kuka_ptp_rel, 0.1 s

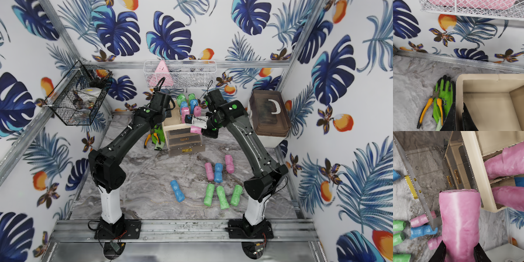R joints 29 104 125 -81 -7 -53, 355 -93 299, 36 34 -87, 93 -17 32, 26. L joints -28 115 116 -42 -30 -24, 520 129 274, 81 15 -57, 18 -98 -1, 8. Camera -116 -58 886, 62 0 -78, 0 -100 0

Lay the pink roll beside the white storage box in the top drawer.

R: PTP_REL {A1 0.99, A2 0.97, A3 0.62, A4 0.60, A5 0.04, A6 -1.44}
R: GRIP(0.0)
L: GRIP(0.0)
